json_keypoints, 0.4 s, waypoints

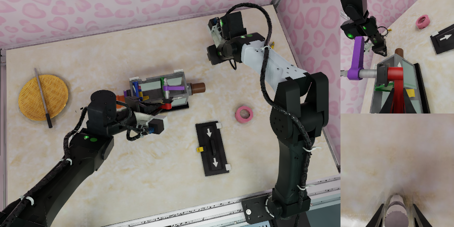R 564 -260 21, 45 9 -89, 20 -98 0, 38. L 358 -6 144, 28 -87 -41, -76 6 -64, 11. Camera 156 3 767, 27 -6 -96, -21 -98 0
{"right": {"points": [509.6, -270.5, 127.9, 558.1, -231.5, 21.3, 569.6, -288.5, 21.5]}, "left": {"points": [324.6, 97.7, 193.4, 346.5, -5.3, 133.9, 370.0, -7.1, 153.6]}}

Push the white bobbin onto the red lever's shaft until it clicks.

{"right": {"points": [511.2, -268.5, 129.3, 560.9, -229.5, 23.2, 573.2, -286.6, 24.0]}, "left": {"points": [324.6, 97.8, 193.5, 350.6, -5.6, 137.5, 365.9, -6.8, 150.3]}}
